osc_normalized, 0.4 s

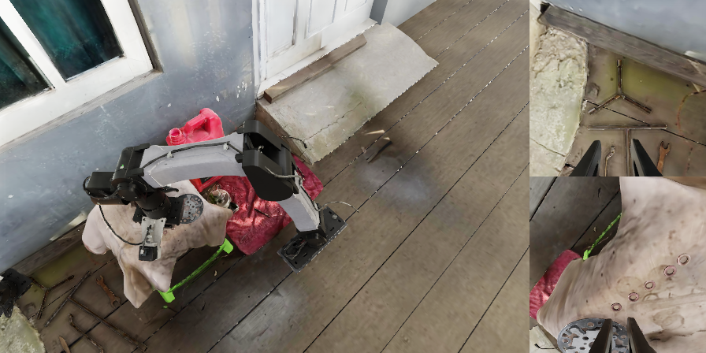R 249 -13 338, 2 3 -100, 71 71 3, 15. L 449 408 181, 45 17 -88, 34 -94 -1, 29. Camera -120 -17 1014, 39 -34 -85, -66 -75 -1

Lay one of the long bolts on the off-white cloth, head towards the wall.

[-0.164, -0.183, 0.037, -0.051, 0.093, -0.315, 0.68, 0.000, 0.000, 0.000, 0.000, 0.000, 0.000, 0.35]
